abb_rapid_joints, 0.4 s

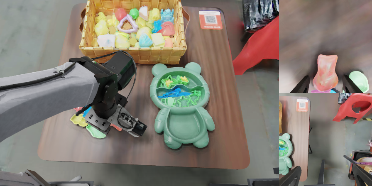R joints -14 76 98 -83 -5 -12, 276 -359 311, 48 -1 -88, -1 -100 1, 92. L joints -36 94 50 -46 1 85, 208 167 13, -1 1 -100, -86 51 1, 58. Camera 39 81 573, 41 0 -91, -1 -100 0
T_ROB_R: MoveAbsJ [-14.0,76.0,98.2,-83.4,-5.2,-12.0], vmax, fine, tool0;
T_ROB_R: g_MoveTo 92.0;
T_ROB_L: MoveAbsJ [-35.6,93.8,50.0,-46.2,0.7,85.0], vmax, fine, tool0;
T_ROB_L: g_MoveTo 58.3;

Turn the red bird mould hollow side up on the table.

T_ROB_L: MoveAbsJ [-35.8,94.1,48.7,-44.4,0.7,84.3], vmax, fine, tool0;
T_ROB_L: g_MoveTo 49.2;
